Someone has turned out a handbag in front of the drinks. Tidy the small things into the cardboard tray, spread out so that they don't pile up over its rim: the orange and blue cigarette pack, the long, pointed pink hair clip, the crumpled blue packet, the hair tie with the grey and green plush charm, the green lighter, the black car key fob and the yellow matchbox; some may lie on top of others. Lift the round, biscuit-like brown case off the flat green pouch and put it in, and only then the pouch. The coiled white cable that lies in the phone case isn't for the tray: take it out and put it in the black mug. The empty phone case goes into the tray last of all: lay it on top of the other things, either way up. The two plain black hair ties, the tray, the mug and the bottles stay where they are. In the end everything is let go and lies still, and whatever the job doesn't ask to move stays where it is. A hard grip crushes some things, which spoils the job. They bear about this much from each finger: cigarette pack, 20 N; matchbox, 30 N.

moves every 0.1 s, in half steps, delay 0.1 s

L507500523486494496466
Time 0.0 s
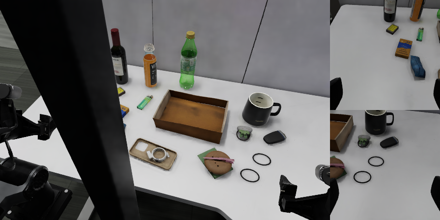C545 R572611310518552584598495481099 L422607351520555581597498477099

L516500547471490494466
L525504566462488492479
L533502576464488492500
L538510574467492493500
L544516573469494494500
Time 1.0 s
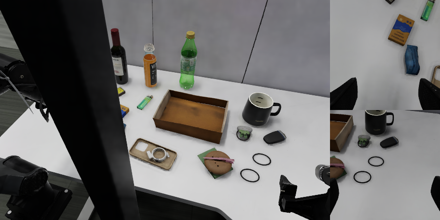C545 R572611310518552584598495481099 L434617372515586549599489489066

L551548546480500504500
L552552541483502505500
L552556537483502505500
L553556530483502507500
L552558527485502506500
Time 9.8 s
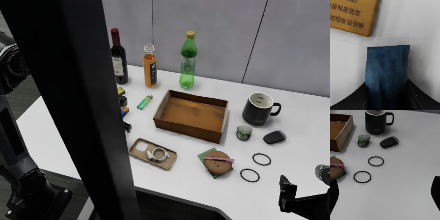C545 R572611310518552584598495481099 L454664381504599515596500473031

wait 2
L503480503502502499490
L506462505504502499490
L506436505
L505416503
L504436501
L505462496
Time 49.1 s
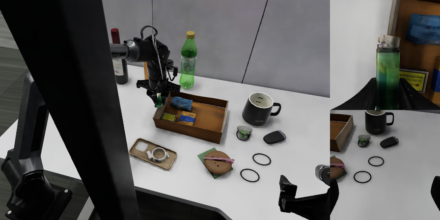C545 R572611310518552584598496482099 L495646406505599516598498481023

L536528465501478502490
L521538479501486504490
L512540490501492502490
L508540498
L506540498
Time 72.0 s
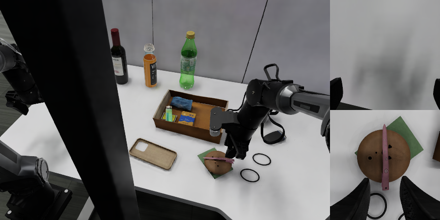C545 R544644352484599503519500598031 L404635381497599517600504494099

R488566503
R491554505
R493544506
R495530506
R497522503
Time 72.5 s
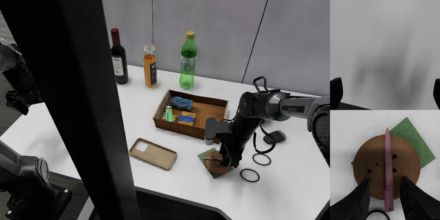C545 R542654352484599503520501598031 L404635381497599517600504494099

R499514502500498500468
R500512500498498501468
R501510502498498499482
R502510499498498499492
R502510501499498498493
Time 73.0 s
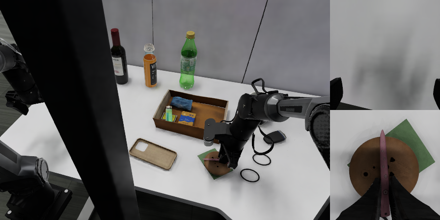C545 R541655352484599503520501598007 L404635381497599517600504494099

R502508501499498498493
R502490501
R503472503
R502446501
R502422501
R502434501
R502456501
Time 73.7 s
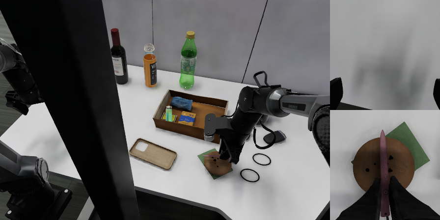C545 R541649352484599501519502598007 L404635381497599517600504494099

R502476499
R502484499
R502484501
R503486503
R501490502
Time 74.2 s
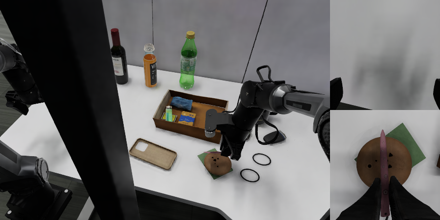C545 R541646352484599502519501598007 L404635381497599517600504494099

R501496502
hold
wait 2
R502494527500514500493
R501490554500526500493
R503488574499538498493
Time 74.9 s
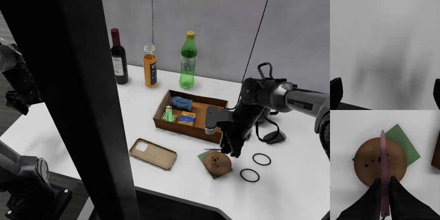C545 R541643355484599504522500598007 L404635381497599517600504494099

R504494578498540499493
R508500577497542497493
R508502577498542499493
R508504577498544499493
R508506579498544499493
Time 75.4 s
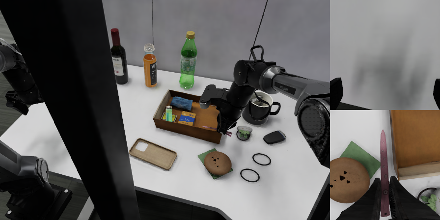C545 R541641372487599509547498588007 L404635381497599517600504494099

R510506578498544499493
R510508578498544499493
R510508578498544501493
R511510580498544501493
R510514578501542502493
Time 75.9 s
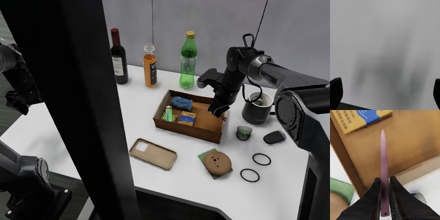C545 R541640388491599513571498571007 L404635381497599517600504494099

R512518576505542503493
R511528574507540504493
R511538572509538504493
R509556554501526502493
R508564535496516499493
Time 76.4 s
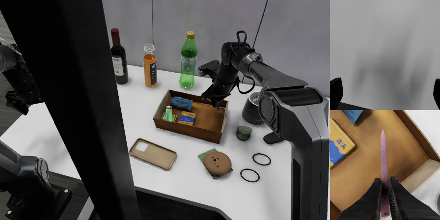C545 R541644403493598518587497550007 L404635381497599517600504494099

R508560519491508498493
R509552508494504500493
R507544504
R507538504
R507536504
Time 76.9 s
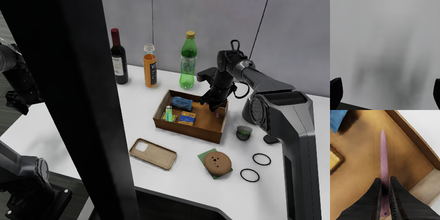C545 R542653406494599515589498546007 L404635381497599517600504494099

R507534502
R507534502
R505532503
R505532503
R505532503
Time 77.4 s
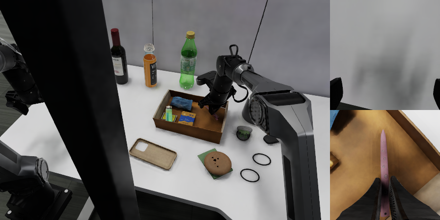C545 R542657406494599515589498546007 L404635381497599517600504494099

R505526503500502500520
R507520502500502500520
R506516500500502500514
R506514500
R506514500
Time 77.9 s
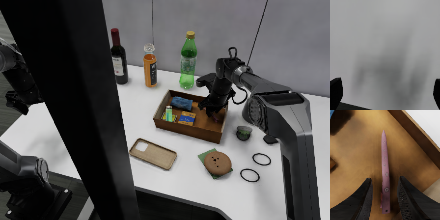C545 R542659406494599515589498546026 L404635381497599517600504494099

R507512502
R504512501
R504510501
R502506499
hold
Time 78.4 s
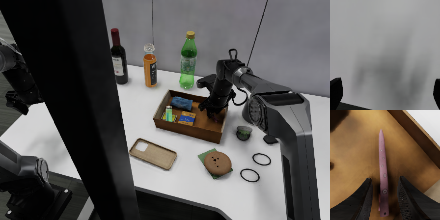C545 R542661406494599515589498545026 L404635381497599517600504494099

hold
hold
R500458500
R500418500504500501500
R500398479
R499392461
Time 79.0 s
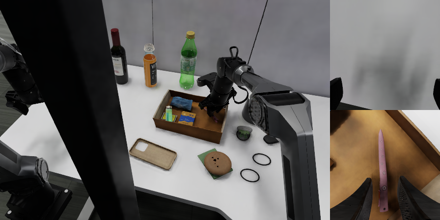C545 R543657406494599515589498545026 L404635381497599517600504494099

R497420438505500503540
R495452420503500503540
R491478413503500503540
R486486415507500504538
R484488417510500505525
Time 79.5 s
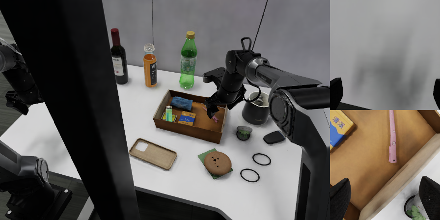C545 R544645392494598516590498544080 L404635381497599517600504494099

R485488419510500507510
R487490420510500507500
R485492421510502507500
R485496419510502507500
R485500419510502507500
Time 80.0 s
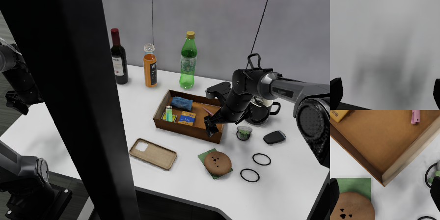C545 R543645374492597521590498543098 L404635381497599517600504494099

R486504423510500507500
R486506431510500505500
R487502448508500506500
R488502460508502506500
R490502465506502505500
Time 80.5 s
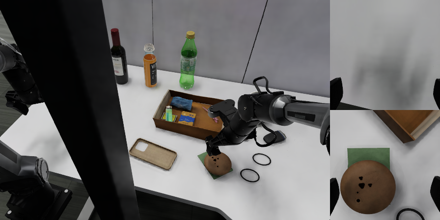C545 R543647359490596525590499543098 L404635381497599517600504494099

R491502469506502505500
R490500474506500505500
R491498482
R492498486
R492498486
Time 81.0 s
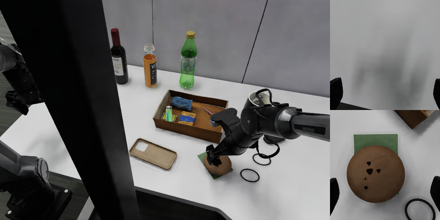C545 R542648353489595528591499542098 L404635381497599517600504494099

R491498484
R491500484
R490498488
R492496494
R493494498
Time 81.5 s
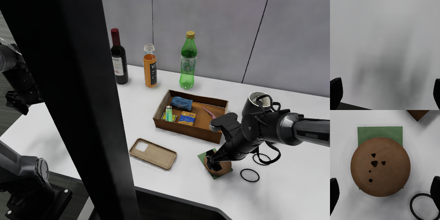C545 R542649350488595528591499542098 L404635381497599517600504494099

R494492500
R494494502
R496496501
R496498501
hold
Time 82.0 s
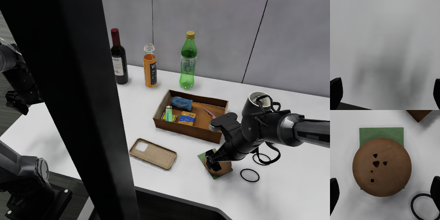C545 R541649350488595529591499542098 L404635381497599517600504494099

hold
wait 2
R495520504
R490542507
R488556510
R491560511
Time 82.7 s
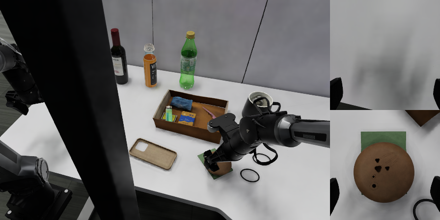C545 R540651351487594530591499542098 L404635381497599517600504494099

R493550510
R494540508
R497528503
R500520500
R501514498498498499471
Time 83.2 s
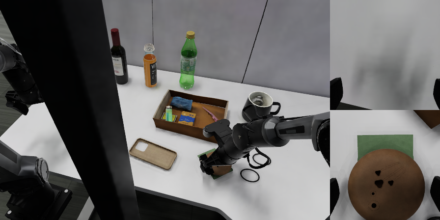C545 R538659353487594530591499542098 L404635381497599517600504494099

R501512496496498499471
R501512496496498499484
R503512495496498499491
R503510495496500499491
R501510496498500499491
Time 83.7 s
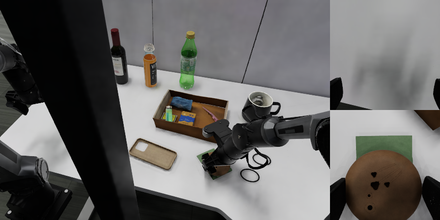C545 R538659353486594531590500543079 L404635381497599517600504494099

R501492498
R502472499
R504446499
R504422501
R502432506
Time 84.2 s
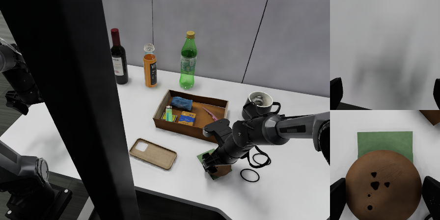C545 R538656352487595527591501542079 L404635381497599517600504494099

R500454508
R502476506
R502482506
R502482508506500500490
R500480508506500500490
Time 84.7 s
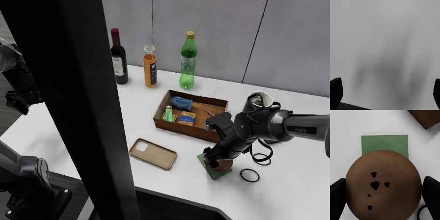C545 R538651352487595527591501542079 L404635381497599517600504494099

R500484506
R499490504
R501496502
hold
hold
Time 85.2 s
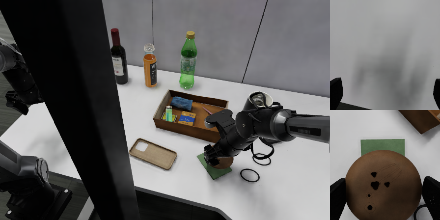C545 R539649353487595529591500542079 L404635381497599517600504494099

hold
R497482520499484496490
R497464540496470495490
R495454554496456493490
R497460553493452492490
R500478542491452492490
R501492533490452495490
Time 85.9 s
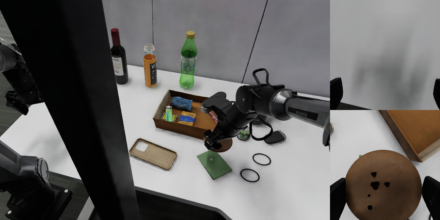C545 R538640362484595526579496562079 L404635381497599517600504494099

R501502533490452495490
R499508534491450496490
R497508540493450498490
R497510547494450500490
R495508556494450500490
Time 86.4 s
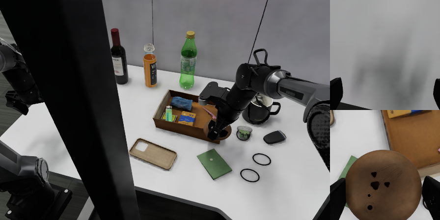C545 R538639371481597517553496585079 L404635381497599517600504494099

R493508560494450500490
R490508565499452502490
R489508568504454505490
R489516568506458507490
R487524568508460506490
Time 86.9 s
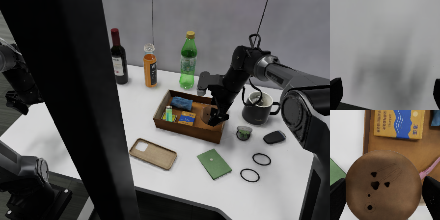C545 R536639386476596511523494597079 L404635381497599517600504494099

R491546546501472504490
R493562527495482504490
R496560509492490502490
R497556503490496501490
R498546501492498502490
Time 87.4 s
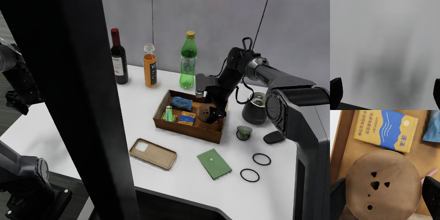C545 R535647394474596508507494600079 L404635381497599517600504494099

R498540501492500502490
R498534501494498502490
R498530501
R498526501496500501490
R498526501
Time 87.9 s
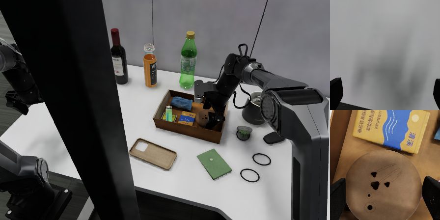C545 R535653393474597504506498600079 L404635381497599517600504494099

R498528501496500501490
R498528501
R498524501496500501517
R499516502497500503517
R499512502499500502512
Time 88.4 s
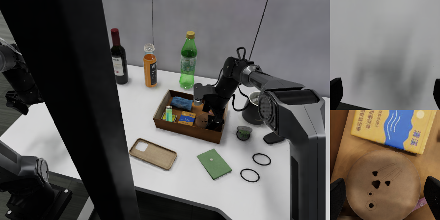C545 R535656393474597502506499600089 L404635381497599517600504494099

R500510500
R499512498
R499512498
R499510498
R499508498
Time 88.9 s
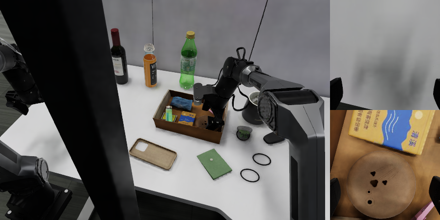C545 R535656394474597502505499600095 L404635381497599517600504494099

R499504498
hold
hold
R502462499504502501500
R502420499511504503500
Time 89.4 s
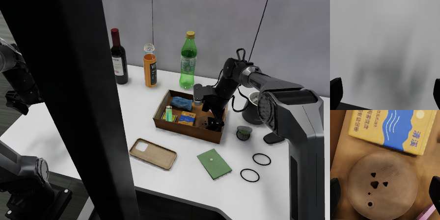C545 R535657393473596502506500600095 L404635381497599517600504494099

R515410494509518502500
R528414488504532499500
R540444480495544497500
R547468476490548495500
R552482477488550493479
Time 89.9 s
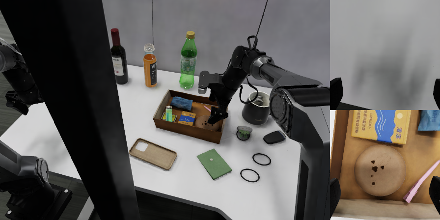C545 R538644393474596510522496598095 L404635381497599517600504494099

R552488479487550491479
R552490479492550494489
R554492478494552495500
R554496478499552496500
R554496486503554495500
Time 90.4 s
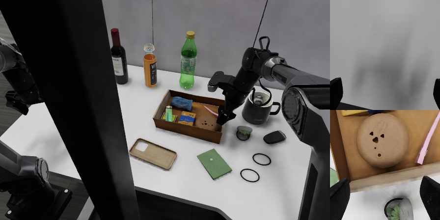C545 R548644388481598509553503585075 L404635381497599517600504494099

R552500487505554496500
R552502487505554496500
R553508489506552498500
R551510489506550498500
R538504493506536498500
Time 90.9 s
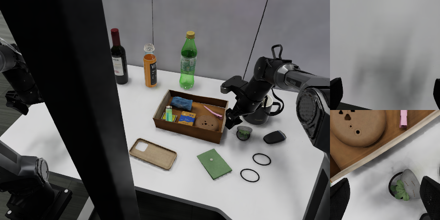C545 R557646384486598515580502560075 L404635381497599517600504494099

R532504495506530498500
R529504498506526498500
R528504496506526498500
R526504497506524498500
R518498499506516498500
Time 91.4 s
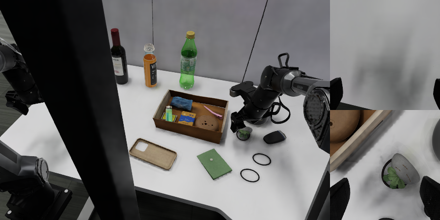C545 R563650382490598519591501542075 L404635381497599517600504494099

R517496501506514498500
R517498501506514498500
R519498501506514498500
R518500499506516498500
R515498500503512497500
